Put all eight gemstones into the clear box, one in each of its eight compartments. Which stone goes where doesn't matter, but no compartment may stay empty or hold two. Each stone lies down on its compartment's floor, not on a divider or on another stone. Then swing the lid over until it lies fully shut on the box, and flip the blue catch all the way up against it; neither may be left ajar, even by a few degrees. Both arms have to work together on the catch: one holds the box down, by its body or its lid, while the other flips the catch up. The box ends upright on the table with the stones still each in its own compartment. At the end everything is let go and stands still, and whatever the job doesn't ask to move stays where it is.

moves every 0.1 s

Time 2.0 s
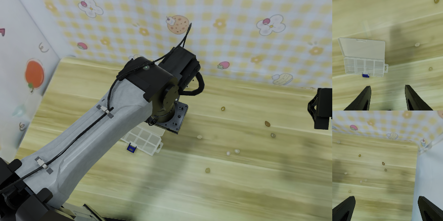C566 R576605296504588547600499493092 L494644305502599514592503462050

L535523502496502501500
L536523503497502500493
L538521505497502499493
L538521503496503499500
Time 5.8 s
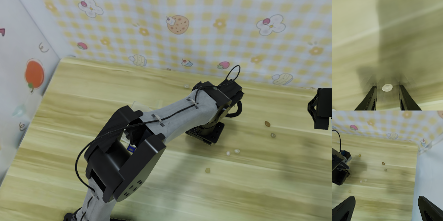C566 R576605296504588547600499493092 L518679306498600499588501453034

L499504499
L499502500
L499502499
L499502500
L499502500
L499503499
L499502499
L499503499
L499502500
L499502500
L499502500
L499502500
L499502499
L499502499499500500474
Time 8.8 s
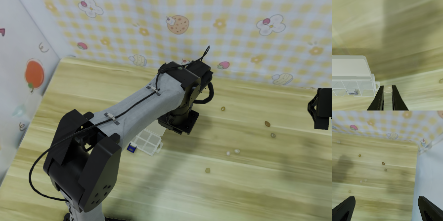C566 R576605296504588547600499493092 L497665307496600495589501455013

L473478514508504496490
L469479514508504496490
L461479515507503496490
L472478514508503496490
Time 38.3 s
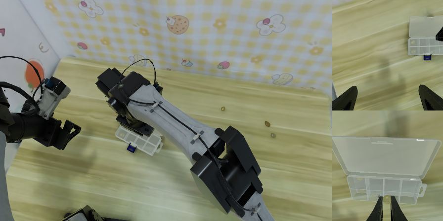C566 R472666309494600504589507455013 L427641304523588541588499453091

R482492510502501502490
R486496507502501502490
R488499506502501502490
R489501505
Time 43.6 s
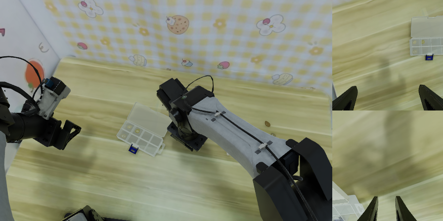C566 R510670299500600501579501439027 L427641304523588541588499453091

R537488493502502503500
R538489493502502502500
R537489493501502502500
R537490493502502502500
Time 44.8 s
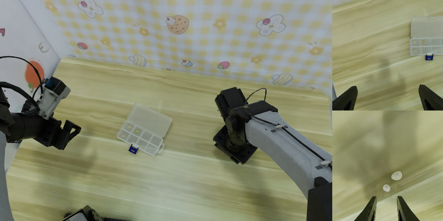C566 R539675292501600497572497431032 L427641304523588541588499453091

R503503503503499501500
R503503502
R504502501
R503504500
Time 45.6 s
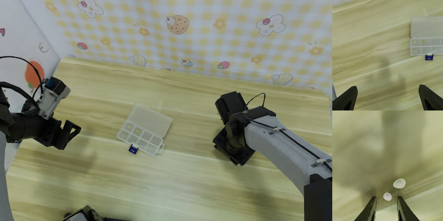C566 R539679292500600499573499431032 L427641304523588541588499453092

hold
hold
hold
hold
R500499501500498501474
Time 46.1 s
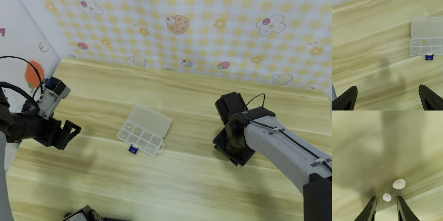C566 R539679292500600499573499432024 L427641304523588541588499453092

R500499501500498501474
R500499501500499501490
hold
hold
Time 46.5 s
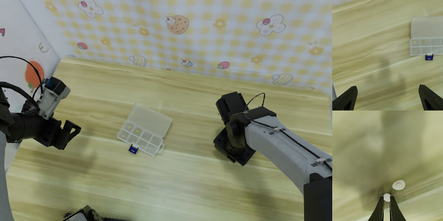C566 R539679292500600499574499433010 L427641304523588541588499453092

hold
R499482501
R499466501
R485460508503499501490
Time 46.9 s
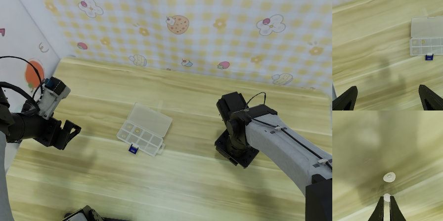C566 R540676289501600493574495433010 L427641304523588541588499453092

R469460520508498502490
R463467518507497502490
R459477513505498502490
R457487512504499501490
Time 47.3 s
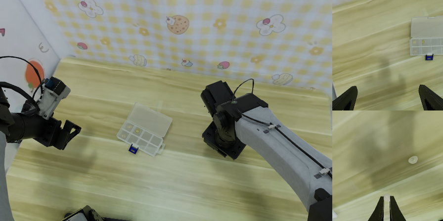C566 R529667294499600500578500437010 L427641304523588541588499453092

R454493511502499501490
R468495507
R468494508501501501490
R463493509501500501490
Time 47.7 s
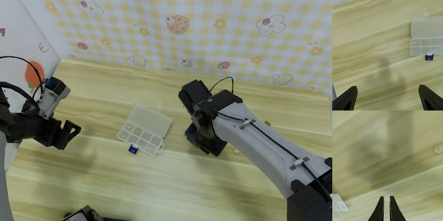C566 R518667295499600500580501440010 L427641304523588541588499453092

R453493510502498501490
R466494507
R466494507501500501490
R463493508501500500490
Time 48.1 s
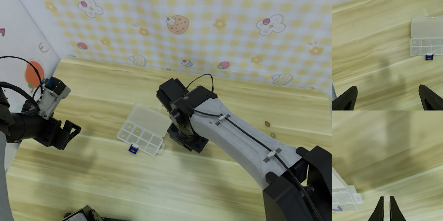C566 R506666297499600500582501443010 L427641304523588541588499453092

R453494509502498501490
R466495506
R467495506501500500490
R463494507501499500490
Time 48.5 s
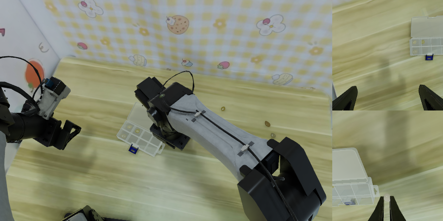C566 R495666299498600500584501446010 L427641304523588541588499453092

R453495509502498501490
R466496505
R466496506502499501490
R463494506501499500490
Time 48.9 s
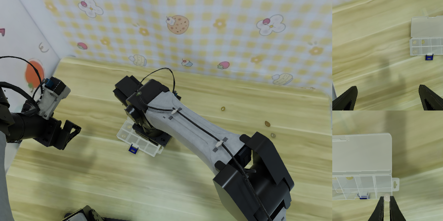C566 R484665301498600500586502449010 L427641304523588541588499453092

R455495507502498501490
R467497504
R472499503501499501490
R475499504501499500490
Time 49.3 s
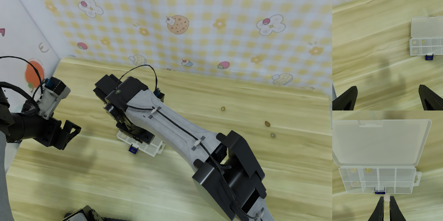C566 R473665303497600501588503452010 L427641304523588541588499453092

R472501504
R474502501501499500490
R482500500
R488502500
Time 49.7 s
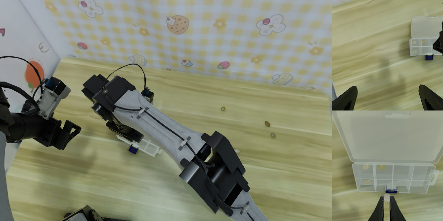C566 R467666304497600501589503454010 L427641304523588541588499453092

R491504500
R491507499
R491508499
R490508499
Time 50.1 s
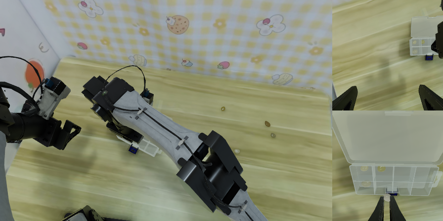C566 R467668304498600500589502454010 L427641304523588541588499453092

R489508500
R490507500
R491505499
R492502500
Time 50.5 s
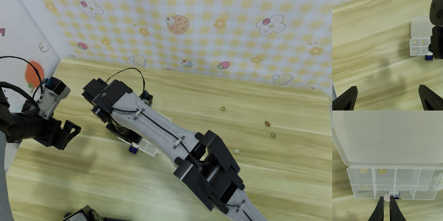C566 R466671304499600500589501454010 L427641304523588541588499453092

R491499500
R492499500
R492499500
R493499500
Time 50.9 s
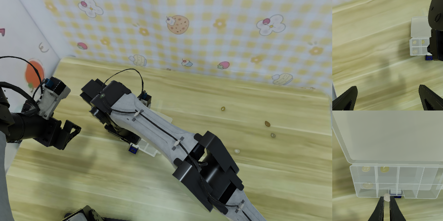C566 R465670303498600501589502454010 L427641304523588541588499453092

R496500501
hold
hold
hold
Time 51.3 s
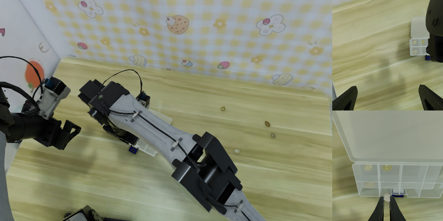C566 R464670303497600501588503453010 L427641304523588541588499453092

hold
hold
hold
hold
R501503500
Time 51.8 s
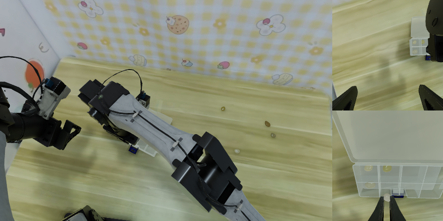C566 R464670304497600502588503453010 L427641304523588541588499453092

R501506500499499499490
R503509498
R504511497498499497490
R505511497497499497490
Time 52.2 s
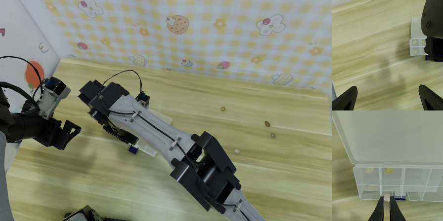C566 R464672304498600502588503453010 L427641304523588541588499453092

R505513497497499497490
R505510497497499497514
R504504498498499498506
R503501498
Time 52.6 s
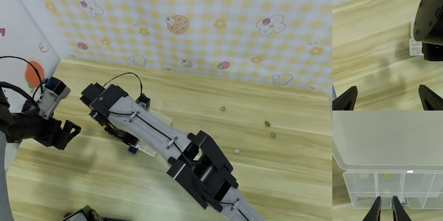C566 R464675304500600500588500453018 L427641304523588541588499453092

R502499499
R503499499
R503499499
R503499499
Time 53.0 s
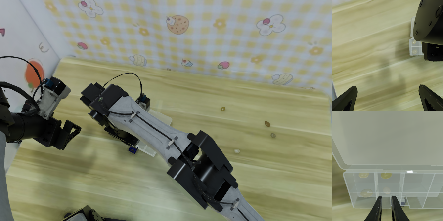C566 R464675304500600500588500453016 L427641304523588541588499453092

R501491500501499501500
R499483502502499503500
R499474503504500505500
R499464503506500507500
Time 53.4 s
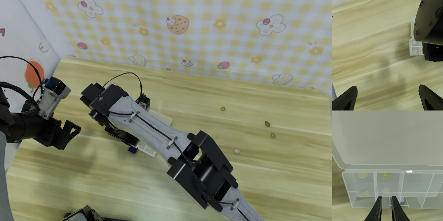C566 R464675304500600500589500454016 L427641304523588541588499453092

R514462500505500507500
R529464498505500506500
R532472497503500504500
R537482497
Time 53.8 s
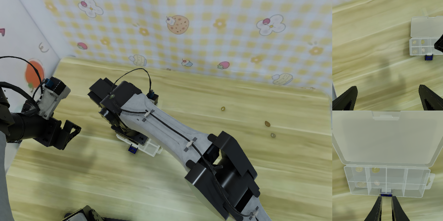C566 R471668303496600503588505454016 L427641304523588541588499453092

R540489495
R544492492500499501500
R545489493500499501506
R545489493501499502506
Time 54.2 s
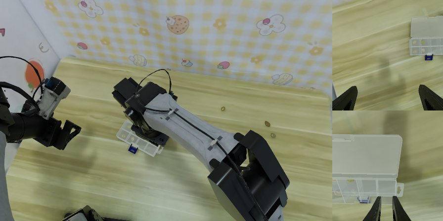C566 R486668302498600502588503453020 L427641304523588541588499453092

R544490493501498502500
R544491492
R543492492500498502500
R543493491
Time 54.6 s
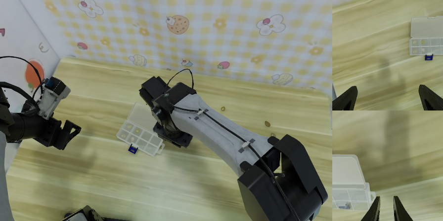C566 R500668301499600501588502453021 L427641304523588541588499453092

R543494491501498502505
R543495490501498502505
R543495490
R543496490500498502500
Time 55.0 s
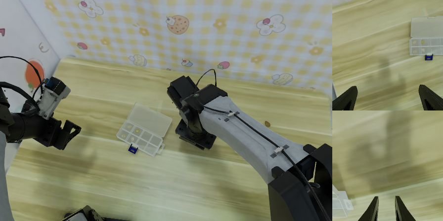C566 R515668299499600500588501452026 L427641304523588541588499453092

R543497490
R541497490500497501500
R541498489501497501505
R541498489501497501505
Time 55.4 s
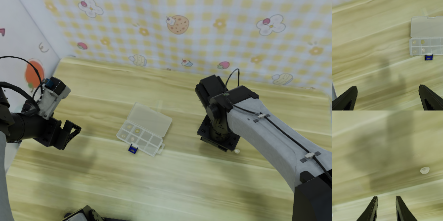C566 R530668297500600498587499451029 L427641304523588541588499453092

R543498489501497501500
R539503490501497501500
R534508491502496501500
R527510490501496501500
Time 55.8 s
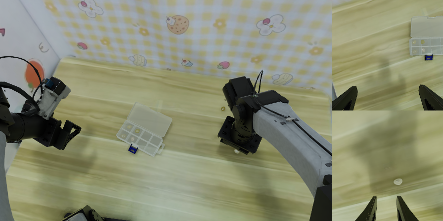C566 R542671296500600498587499451030 L427641304523588541588499453092

R517505491501497500500
R510507493502497501500
R505509495503498501500
R505511493
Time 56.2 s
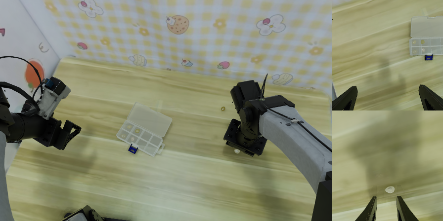C566 R546674296500600499588499453030 L427641304523588541588499453092

R504510493
R504509493
R503509492
R501511491
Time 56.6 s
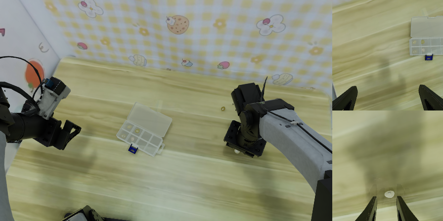C566 R546676296500600500589501454030 L427641304523588541588499453092

R500512492499499500500
R500511491
R501509491
R502508490
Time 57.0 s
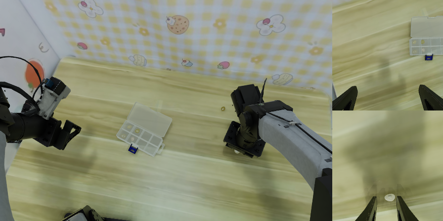C566 R546677296500600501589501454030 L427641304523588541588499453092

R501507491
R501507491
R502506491
R501504493
R500501497
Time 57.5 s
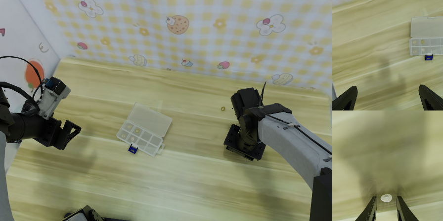C566 R546679294500600499589500454030 L427641304523588541588499453092

hold
hold
hold
R500499501501500501477
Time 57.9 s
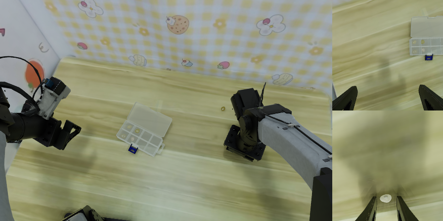C566 R546679294500600499589500454024 L427641304523588541588499453092

R500499501501500501477
R500499500500500500490
R499499500500500500494
R499499500500500500494
